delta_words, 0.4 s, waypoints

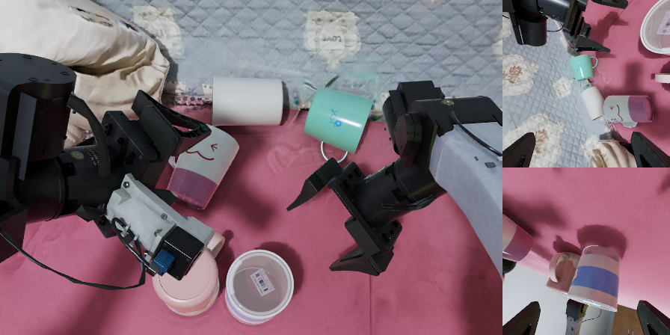R 84 621 166, -64 74 -21, 59 30 -75, 92. L -72 470 198, 64 66 39, -45 74 -50, 92. Camera 744, 0 92 38, 100 0 0

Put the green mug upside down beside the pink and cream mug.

R right 55 down 11 away 46 tipaway 41 ccw 21 tipleft 5 close 3 L right 64 up 32 away 22 cw 11 tipright 23 open 1
